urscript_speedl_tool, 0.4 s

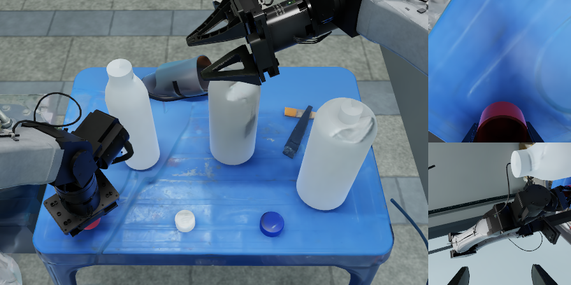R -20 408 428, -94 26 -23, 28 96 -6, 59. L -229 704 342, -15 98 13, 76 3 65, 39. Camera 722, -1 81 58, 100 1 0

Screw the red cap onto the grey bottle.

speedl(in_tool([0.001, 0.000, 0.000, 0.00, 0.00, 0.00]), a=5) # right
rq_move(93) # right
speedl(in_tool([0.022, 0.014, -0.112, -0.23, 0.24, 0.07]), a=5) # left
rq_move(255) # left
